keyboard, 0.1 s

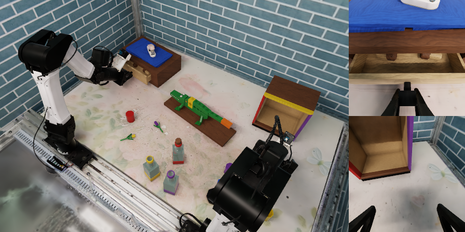R 354 735 417, 61 45 65, 73 1 -68, 94. L -217 769 855, 53 58 62, 76 0 -65, 22. Camera 817, 0 78 62, 100 0 0

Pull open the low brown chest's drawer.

L> a10 f1 s10 x11
